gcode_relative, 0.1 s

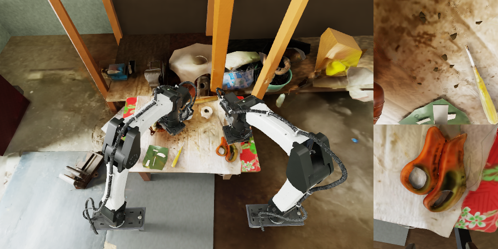R 271 -165 123, -1 0 -100, 18 -98 0, 40. L 337 91 90, -5 4 -100, -74 -67 1, 7. Camera -114 24 916, 51 0 -86, -2 -100 -2

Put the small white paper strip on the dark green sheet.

T1 G91 G1 X0.0 Y0.0 Z0.0 A0.0 B0.0 C0.0 S40.3
T2 G91 G1 X-20.7 Y16.5 Z-1.0 A0.1 B0.1 C4.7 S3.1
